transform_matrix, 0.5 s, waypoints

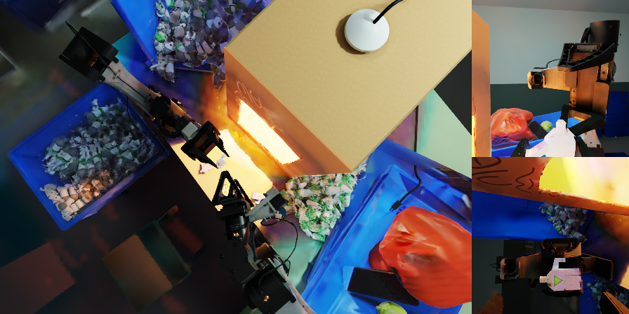R 64 -40 342, 43 85 -30, 5 -35 -93, 79. L 73 17 313, 14 -87 47, -99 -16 0, 36. Camera 79 -42 974, 4 6 -100, 80 -60 0
right matrix: 0.903 0.049 0.426 0.064 -0.384 -0.353 0.853 -0.040 0.193 -0.934 -0.300 0.342; gripper: 0.079
left matrix: -0.077 -0.987 0.140 0.073 0.465 -0.160 -0.871 0.017 0.882 -0.002 0.471 0.313; gripper: 0.036

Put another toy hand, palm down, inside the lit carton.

right matrix: 0.900 0.049 0.433 0.067 -0.389 -0.356 0.850 -0.041 0.196 -0.933 -0.302 0.337; gripper: 0.080
left matrix: -0.083 -0.986 0.143 0.072 0.481 -0.165 -0.861 0.023 0.873 -0.002 0.488 0.318; gripper: 0.030
